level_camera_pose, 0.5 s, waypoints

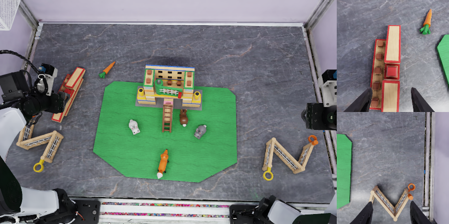R 390 665 258, 1 91 41, 100 0 -2, 52. L -390 784 384, 14 78 60, 97 0 -23, 56. Camera 863, -2 93 38, 100 2 0
R597666314501591541600500498052 L403696346514578560597500477056

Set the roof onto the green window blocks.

R597666314501591541600500498053 L402698348517577562596500473057
